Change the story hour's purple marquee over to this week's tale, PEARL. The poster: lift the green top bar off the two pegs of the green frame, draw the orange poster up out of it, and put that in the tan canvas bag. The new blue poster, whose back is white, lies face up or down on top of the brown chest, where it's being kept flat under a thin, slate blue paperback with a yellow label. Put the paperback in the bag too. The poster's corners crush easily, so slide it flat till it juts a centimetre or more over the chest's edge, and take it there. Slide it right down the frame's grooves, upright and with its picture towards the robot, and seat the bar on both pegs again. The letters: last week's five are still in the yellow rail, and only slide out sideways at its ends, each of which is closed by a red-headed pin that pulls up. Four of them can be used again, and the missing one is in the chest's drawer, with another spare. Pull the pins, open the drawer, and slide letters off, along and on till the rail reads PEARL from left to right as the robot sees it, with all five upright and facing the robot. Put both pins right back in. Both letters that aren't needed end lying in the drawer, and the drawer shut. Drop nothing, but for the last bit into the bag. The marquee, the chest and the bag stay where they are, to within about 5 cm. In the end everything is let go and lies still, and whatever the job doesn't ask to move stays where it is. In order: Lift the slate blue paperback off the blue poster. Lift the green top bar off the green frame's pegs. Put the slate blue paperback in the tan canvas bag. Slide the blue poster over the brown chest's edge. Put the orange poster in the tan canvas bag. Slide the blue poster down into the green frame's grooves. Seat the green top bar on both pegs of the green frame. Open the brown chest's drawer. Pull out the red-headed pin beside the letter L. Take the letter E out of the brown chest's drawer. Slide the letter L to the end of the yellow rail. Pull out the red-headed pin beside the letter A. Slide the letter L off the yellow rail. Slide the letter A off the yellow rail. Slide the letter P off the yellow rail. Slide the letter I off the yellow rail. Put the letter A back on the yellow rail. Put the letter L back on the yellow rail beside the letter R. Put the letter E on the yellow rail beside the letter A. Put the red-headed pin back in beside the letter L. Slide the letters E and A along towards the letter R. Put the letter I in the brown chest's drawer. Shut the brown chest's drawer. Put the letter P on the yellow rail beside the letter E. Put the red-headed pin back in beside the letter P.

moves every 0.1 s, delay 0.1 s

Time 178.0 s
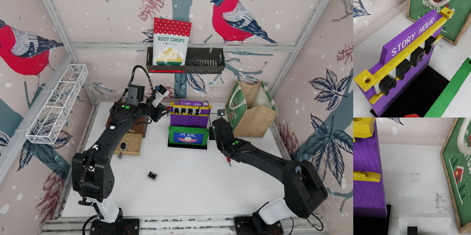C551 R555683390508550586599489498006 L493660392569554548562489422017

R499518468477494499494 L499535468483489513490
R499517471480495499494 L498533471485490512490
R500518468478495499494 L499535468483490513490
R501519466476495499494 L498535468482489514490
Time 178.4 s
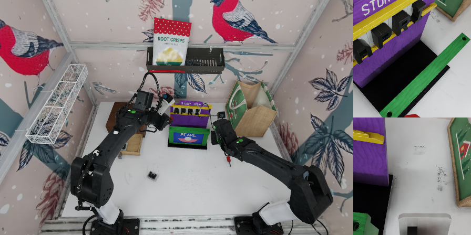C551 R555685383505564577599487505006 L496667383560567543568485428017

R500516471480496499494 L497531473485490512490
R501517468478495499494 L499535471483490514490
R503521463475495498494 L499538470482488515490
R502516470479496499494 L497532477485490513490
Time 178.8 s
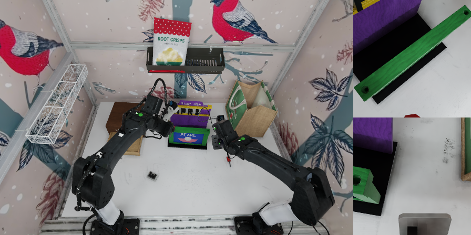C551 R556689375503577564598486513006 L498673375550579536575482436017

R502517468478496498494 L499535474484490514490
R503520465475495498494 L498539473482488515490
R503517471479496498494 L497535479484490513490
R503519468476495497494 L499536476482490515490
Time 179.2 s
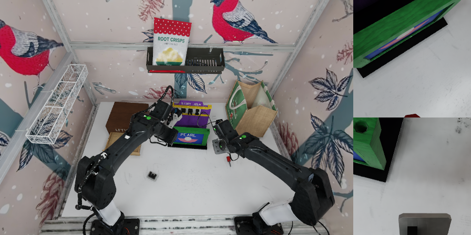C551 R556692367501586550597488520006 L501680366539588528581482444017

R505523465474495496494 L499536474482489516490
R506526461470494496494 L500539470480487518490
R507528458468493495494 L501544465477487519490
R507530459467492495494 L499544465476487520490
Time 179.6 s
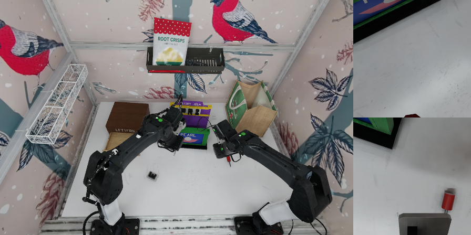C551 R557696359500594533596490527006 L504688358528595514587482453017

R507531461467492496494 L498543466476486520490
R508538464467493496494 L497540467477487520490
R509543466468493496494 L497538467478488520490
R507536471473494496494 L494530473483490517490
